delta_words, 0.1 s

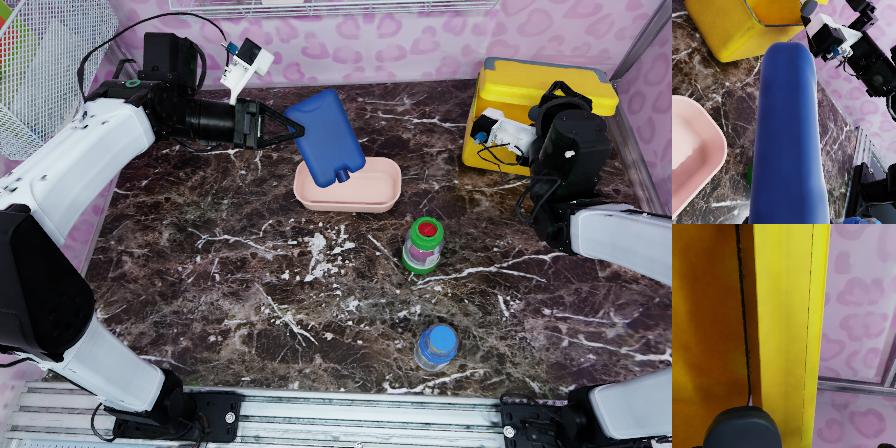R 306 501 456, 27 17 95, 4 -99 16, 71. L -100 450 394, 93 36 9, 34 -71 -62, 25. Camera 699, -7 88 46, 100 8 0

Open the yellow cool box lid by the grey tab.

R right 4 down 18 away 10 tipnear 2 close 1 L right 0 tipaway 0 close 25
